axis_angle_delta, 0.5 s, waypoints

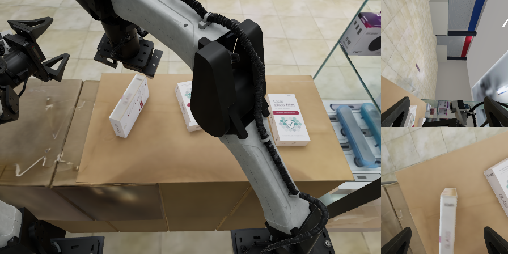R 400 80 136, 29 0 -96, -30 -95 -10, 93. L 450 259 183, 86 -51 -2, 3 0 100, 93. Camera -52 -20 558, 55 -6 -84, -5 -100 4

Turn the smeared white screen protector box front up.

right position: -0.8 0.5 -1.8; rotation: -0.42 0.82 -0.38 3.4; gripper: 9.4
left position: 0.0 0.0 0.1; rotation: 0.28 -0.70 0.66 0.6; gripper: 9.4
